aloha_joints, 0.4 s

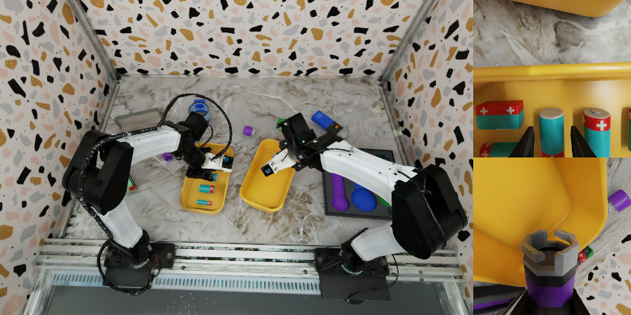R joints 34 85 52 -28 15 -94, 316 -142 104, 54 5 -84, 69 55 48, 35. L joints -26 100 57 -40 21 71, 260 113 40, -5 -38 -92, -99 14 -1, 35. Camera -136 0 842, 50 3 -87, 3 -100 -2
[-0.452, 1.745, 1.003, -0.698, 0.370, 1.247, 0.37, 0.596, 1.482, 0.913, -0.485, 0.258, -1.639, 0.37]

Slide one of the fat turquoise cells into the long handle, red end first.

[-0.454, 1.800, 0.969, -0.612, 0.383, 1.224, 0.36, 0.821, 1.577, 0.926, -0.494, 0.780, -1.602, 0.23]
